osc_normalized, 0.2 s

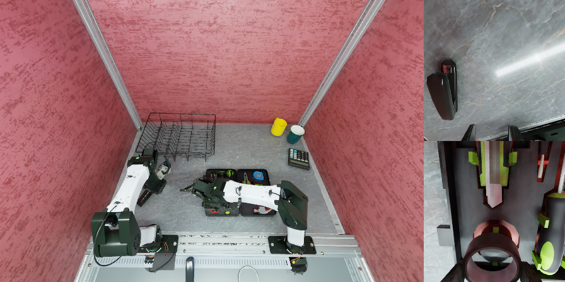R 159 41 65, 15 3 -99, 1 -100 -3, 50. L 208 314 115, 0 1 -100, -42 -91 -1, 28. Camera -113 58 898, 62 0 -78, 1 -100 1

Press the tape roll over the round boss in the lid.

[0.000, -0.003, 0.002, 0.000, 0.000, 0.000, 0.82, 0.000, 0.000, 0.000, 0.000, 0.000, 0.000, 0.43]
